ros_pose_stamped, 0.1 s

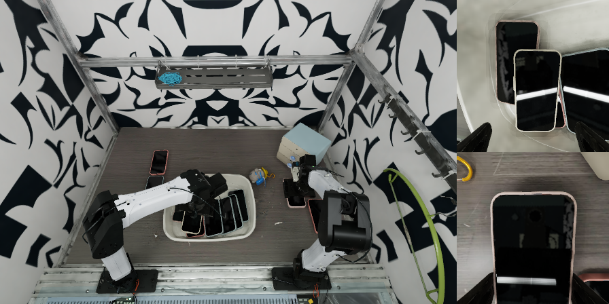R 318 -341 40, 23 0 -97, 0 -100 0, 75. L 223 81 110, 22 22 -95, -7 -97 -24, 90. Camera -128 -42 885, 63 -1 -78, -2 -100 0
right_pose: {position: {x: 0.3176, y: -0.3410, z: 0.0400}, orientation: {x: -0.993, y: 0.001, z: -0.118, w: 0.002}}
right_gripper: {position: 0.0747}
left_pose: {position: {x: 0.2232, y: 0.0808, z: 0.1102}, orientation: {x: -0.987, y: 0.046, z: -0.104, w: 0.118}}
left_gripper: {position: 0.0901}

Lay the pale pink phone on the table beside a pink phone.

right_pose: {position: {x: 0.3280, y: -0.3384, z: 0.0353}, orientation: {x: -0.991, y: -0.002, z: -0.134, w: 0.007}}
right_gripper: {position: 0.0596}
left_pose: {position: {x: 0.2241, y: 0.0825, z: 0.0989}, orientation: {x: -0.984, y: 0.051, z: -0.108, w: 0.130}}
left_gripper: {position: 0.0905}
